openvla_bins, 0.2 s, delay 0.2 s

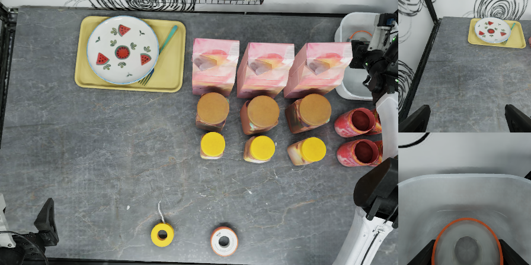R 464 -255 893, 4 -66 75, 100 7 1, 71. L -332 142 598, -7 -68 73, 100 -8 3, 89. Camera 865, 1 -15 -99

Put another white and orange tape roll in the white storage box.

128 128 128 128 128 128 244 128 128 128 128 128 128 255
